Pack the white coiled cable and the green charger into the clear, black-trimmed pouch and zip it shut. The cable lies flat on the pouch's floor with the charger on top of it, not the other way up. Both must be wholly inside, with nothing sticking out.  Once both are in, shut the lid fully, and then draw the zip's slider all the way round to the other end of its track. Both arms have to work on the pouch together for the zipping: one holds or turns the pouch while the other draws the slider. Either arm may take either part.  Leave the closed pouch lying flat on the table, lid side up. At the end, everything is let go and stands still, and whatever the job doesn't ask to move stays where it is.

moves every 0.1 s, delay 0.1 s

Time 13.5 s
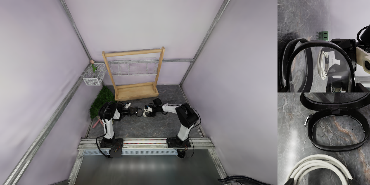C551 R516713341428569497505509599061 L488707347596515523517402494071

R494475509508501505500 L506506487492504499500
R494475509508500506500 L506506489492504499500
R493474509507500506500 L506506489492504499500
R493475509507500506500 L505506489492503499500
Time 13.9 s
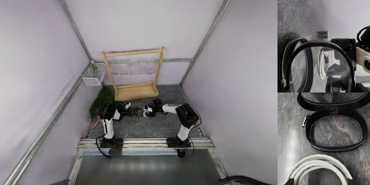C551 R516713342428569498506509599061 L488707346596515523517402495071

R494475509507500506500 L505506489492503499500
R493475509507500506500 L506506489492504499500
R494475508507500505500 L506506489493504499500
R494475508507500505500 L505506489493504499500
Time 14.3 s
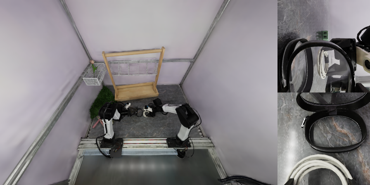C551 R515713342428569499507509599061 L488707346596515523517402495071

R494475508507499505500 L506506489493504499500
R494475508507499505500 L505506489493503499500
R494475508507499505500 L505506489493503499500
R494475508507499505500 L505506489493504499500
R494475508507499505500 L505506489492503499500
R494477507507499505500 L505506490492503499500
R495483506505500504500 L505506490492503499500
